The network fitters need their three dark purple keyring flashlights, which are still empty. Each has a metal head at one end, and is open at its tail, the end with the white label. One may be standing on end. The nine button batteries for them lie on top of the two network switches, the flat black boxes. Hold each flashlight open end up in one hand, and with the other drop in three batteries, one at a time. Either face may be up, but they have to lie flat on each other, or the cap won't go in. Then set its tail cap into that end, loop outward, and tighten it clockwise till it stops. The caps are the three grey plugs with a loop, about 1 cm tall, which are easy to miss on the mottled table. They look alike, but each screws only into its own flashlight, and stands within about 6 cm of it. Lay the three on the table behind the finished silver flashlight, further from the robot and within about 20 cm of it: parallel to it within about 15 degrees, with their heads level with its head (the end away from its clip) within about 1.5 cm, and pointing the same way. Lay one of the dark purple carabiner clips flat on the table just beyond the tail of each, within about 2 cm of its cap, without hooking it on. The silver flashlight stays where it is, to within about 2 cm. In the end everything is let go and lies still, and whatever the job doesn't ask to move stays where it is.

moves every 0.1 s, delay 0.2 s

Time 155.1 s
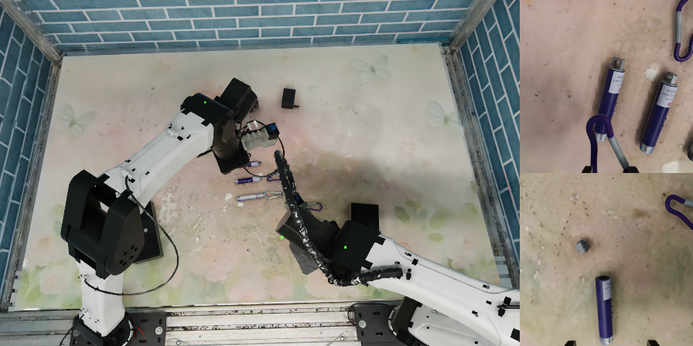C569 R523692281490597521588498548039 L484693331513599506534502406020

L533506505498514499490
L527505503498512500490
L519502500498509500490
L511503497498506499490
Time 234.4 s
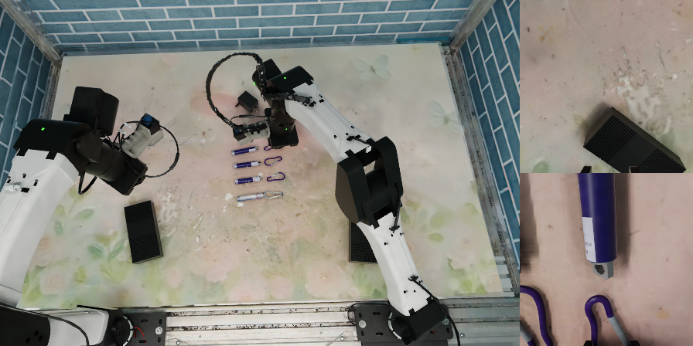C569 R507706348492600498483500599020 L433670312509599514582501443021

R500497500
R500497500
R500497500
R500497500
R501497500
R500497500
R500497500
R501497500
R500497500
R500497500
R500497500
R500497501
R500497501
R500497501
R500497502
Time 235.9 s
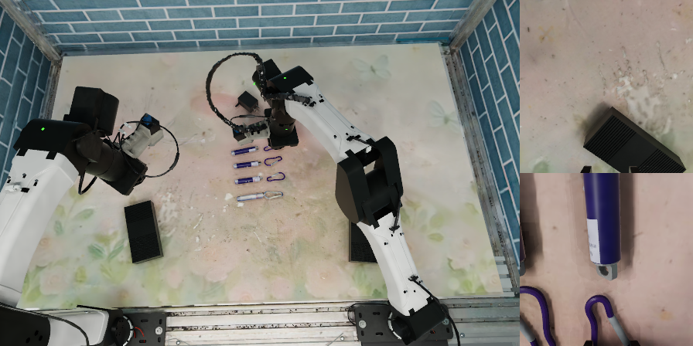C569 R507706347492600498482501598020 L433670312509599514582501443021

R500498502
R500497502501500501514
R500498502501500501512
R499498502501500501510
R500498502
R500498501
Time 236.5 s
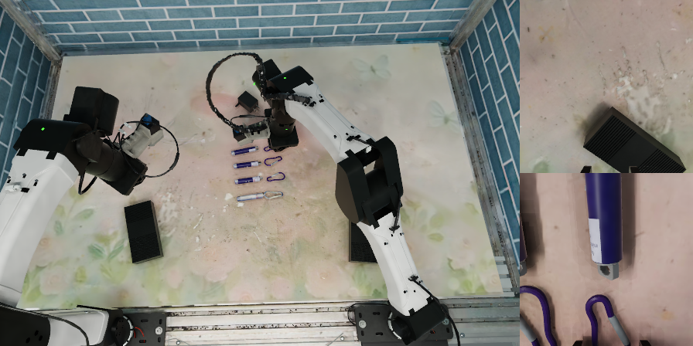C569 R507706347492600497482501598031 L433670312509599514582501443021

R499498501
R499489501
R500482500
R497468490500503501504
R494457479499506502500
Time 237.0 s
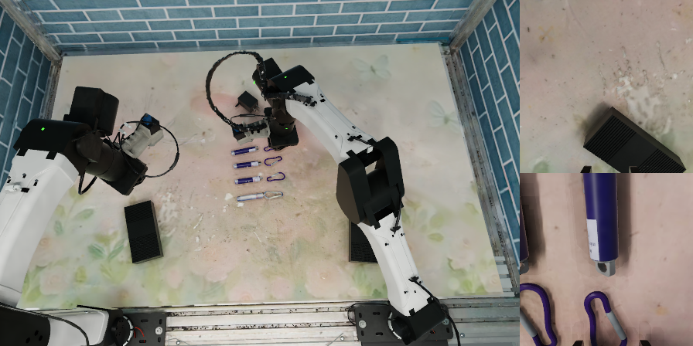C569 R507704348491600499482500598031 L433670312509599514582501443021

R491451463498511503510
R485449451497514504508
R484460450497514504509
R484470458497514504505
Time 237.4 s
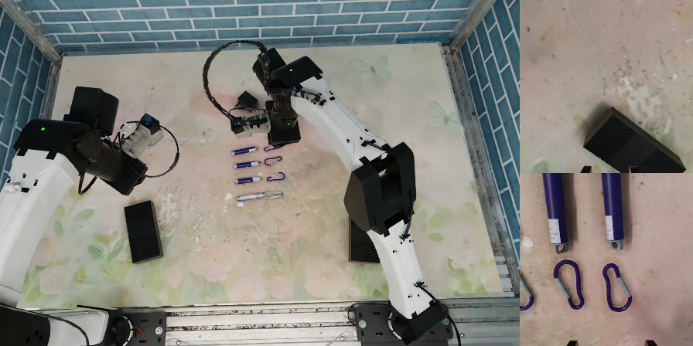C569 R506690343488599501488497599039 L433670312509599514582501443021

R490488476497511502500
R495501490496508500500
R498509497496505499500
R499511498497504498500
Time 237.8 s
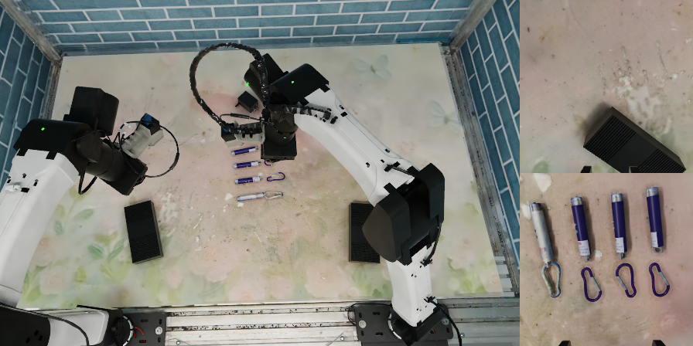C569 R503678330483599502497497600045 L433670312509599514582501443021

R499510498497503498500
R499511498497502498500
R499511498497501498500
R499510498
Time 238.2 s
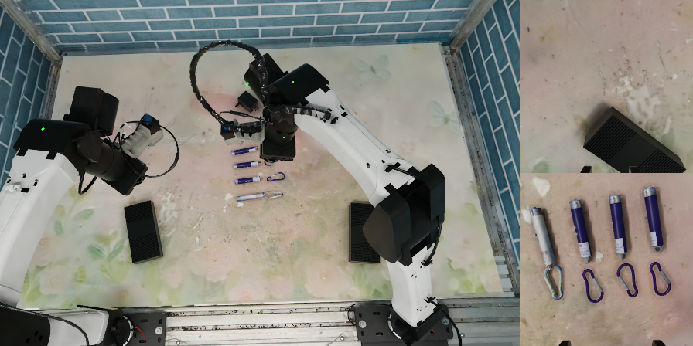C569 R502677330483599502501498600045 L433670312509599514582501443021

R499510499
R498508499
R499504499
hold
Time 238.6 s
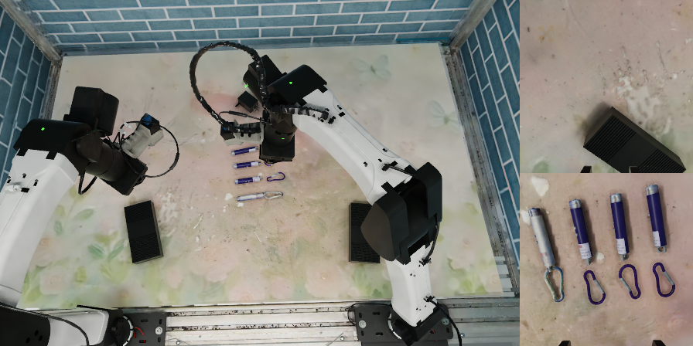C569 R502679330484599501502500600045 L433670312509599514582501443021

R500498500
R500498501
R500498501
R500498501
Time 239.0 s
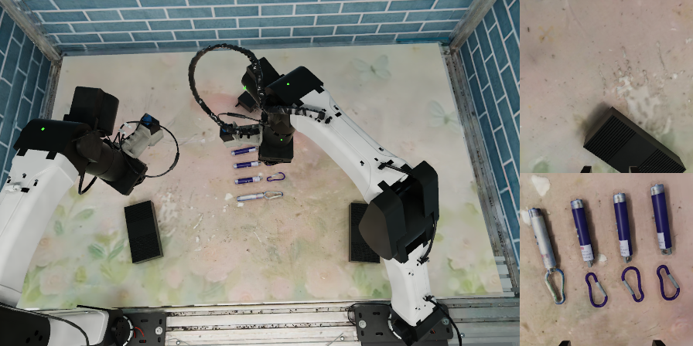C569 R502680330485599500502501600045 L433670312509599514582501443021

hold
R500498501
R500498501
R500498501
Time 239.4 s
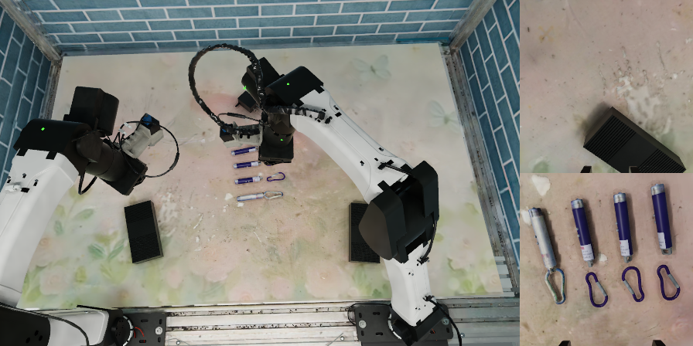C569 R502680330485599500502501600045 L433670312509599514582501443021

R500498501
hold
hold
hold
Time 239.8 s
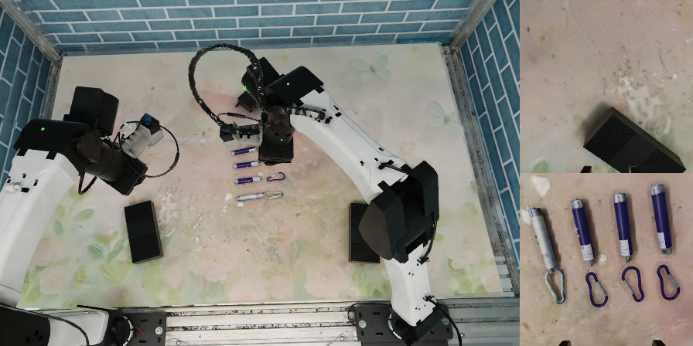C569 R502680330485599500502501600045 L433670312509599514582501443021

hold
hold
hold
hold
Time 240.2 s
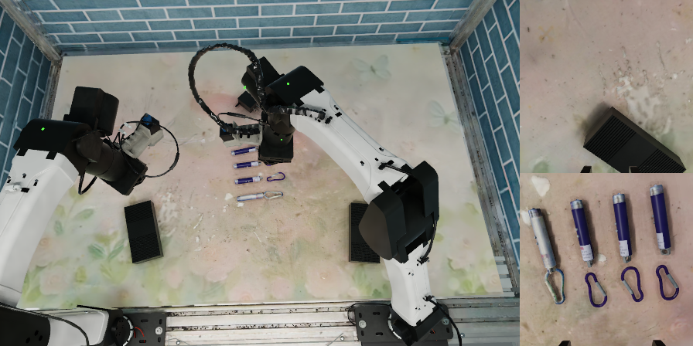C569 R502680330485599500502500600045 L433670312509599514582501443021

done
